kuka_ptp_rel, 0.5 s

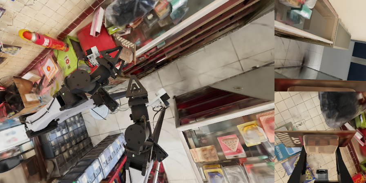R joints 35 74 58 1 -21 105, 307 67 289, 52 81 -25, -44 0 -90, 91. L joints -16 60 55 -22 -19 -100, 351 191 269, 89 9 -44, 44 4 90, 65. Camera 403 -31 669, -28 17 -95, 63 -71 -31

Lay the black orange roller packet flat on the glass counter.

R: PTP_REL {A1 3.76, A2 14.43, A3 7.47, A4 7.69, A5 3.42, A6 1.49}
R: GRIP(91.8)
L: GRIP(54.5)
